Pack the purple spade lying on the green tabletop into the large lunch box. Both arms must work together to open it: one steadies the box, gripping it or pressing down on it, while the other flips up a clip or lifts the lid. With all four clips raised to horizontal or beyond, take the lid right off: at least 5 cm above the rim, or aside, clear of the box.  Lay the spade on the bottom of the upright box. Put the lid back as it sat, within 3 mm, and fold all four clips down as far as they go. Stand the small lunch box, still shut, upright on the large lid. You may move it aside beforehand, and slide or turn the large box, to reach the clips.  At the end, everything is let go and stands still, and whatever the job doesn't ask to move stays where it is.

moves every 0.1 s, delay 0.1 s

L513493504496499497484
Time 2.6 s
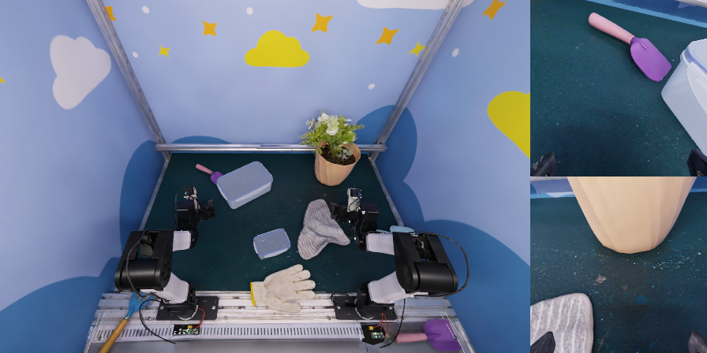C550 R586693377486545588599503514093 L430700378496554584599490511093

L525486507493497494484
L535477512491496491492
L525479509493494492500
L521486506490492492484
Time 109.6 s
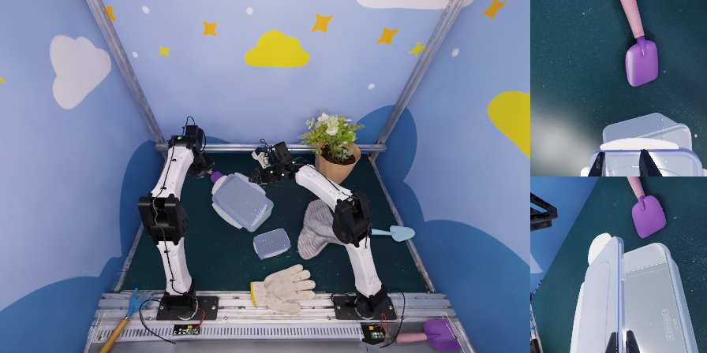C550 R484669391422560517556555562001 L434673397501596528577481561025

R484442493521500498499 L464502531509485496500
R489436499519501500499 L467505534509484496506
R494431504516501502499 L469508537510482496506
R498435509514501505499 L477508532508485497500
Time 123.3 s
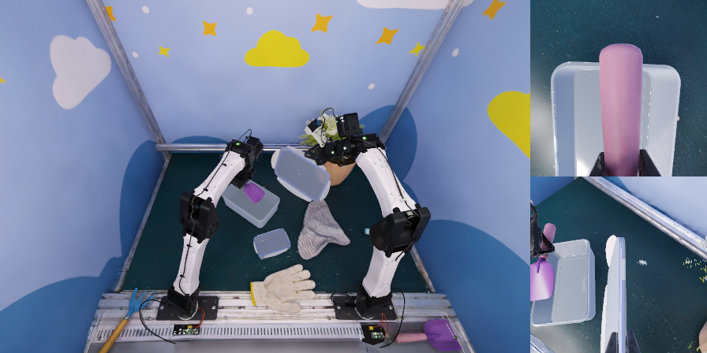C550 R539638398436564542562511578001 L476679387486597521562492578020

L504501496500499504490
L502507497498499505490
L503511496497499505490
L505512496496499505490
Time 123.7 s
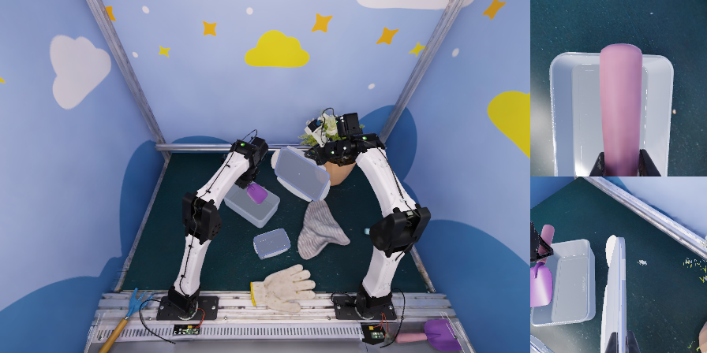C550 R539638398436564542562511578001 L478678387484596522562493578020

L505511495496499505490
L504509496497499505490
L502509495497500505490
L499507495497499504490
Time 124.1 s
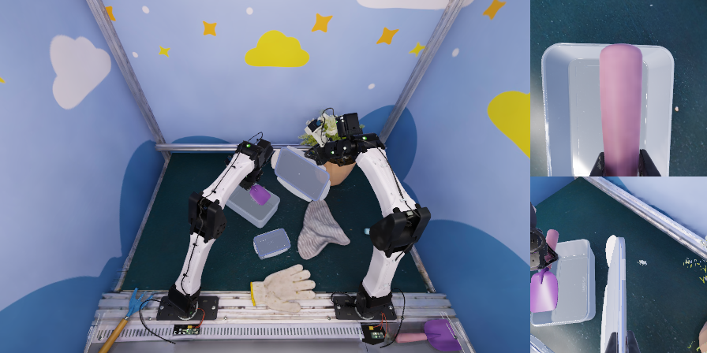C550 R539638398436564542562511578001 L481680386482596520563496578020

L498506497498499503490
L497505498498499503490
L497505498498499503490
L497505498498499502490
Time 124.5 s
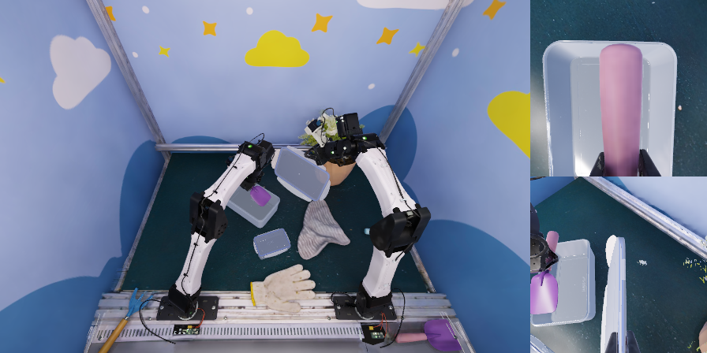C550 R539638398436564542562511578001 L481680386481596520563497577020

L498505498498499502490
L498505498
L498504499
L499502499
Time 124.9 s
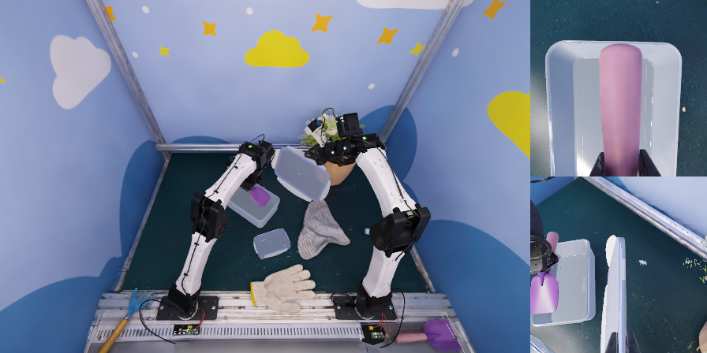C550 R539638398436564542562511578001 L480681385479596518563499578020

hold
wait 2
L500513499500500501490
L500526499499500501490
L500536498498501501490
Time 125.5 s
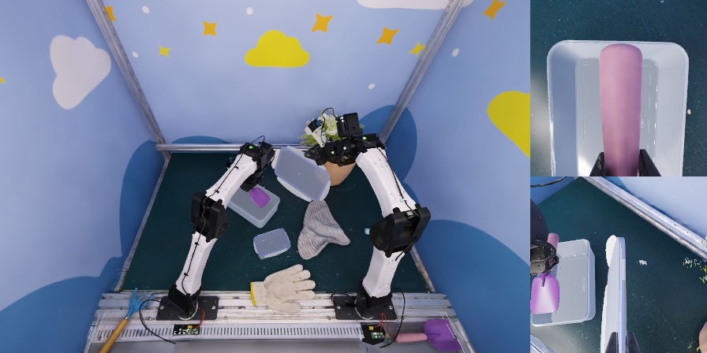C550 R539638398436564542562511578001 L479687384476596514562504578020

L503531502
L505526505504502498490
L506522507505502497490
L507516509506502497490
